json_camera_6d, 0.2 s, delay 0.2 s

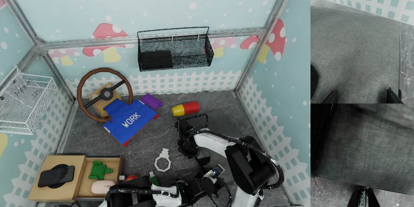R 161 258 879, -2 54 84, 50 73 -46, 9. L 282 336 773, 76 -15 63, 58 61 -55, 59. Camera 861, -3 -64 -77
{"right": {"position": [0.161, 0.258, 0.879], "rotation": [0.868, -0.409, 0.282, 0.496, 0.735, -0.463], "gripper": 0.009}, "left": {"position": [0.282, 0.336, 0.773], "rotation": [0.300, -0.781, -0.549, 0.579, 0.606, -0.545], "gripper": 0.059}}

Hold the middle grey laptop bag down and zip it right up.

{"right": {"position": [0.181, 0.297, 0.848], "rotation": [0.874, -0.389, 0.290, 0.485, 0.666, -0.567], "gripper": 0.000}, "left": {"position": [0.278, 0.348, 0.783], "rotation": [0.335, -0.779, -0.531, 0.569, 0.616, -0.545], "gripper": 0.060}}
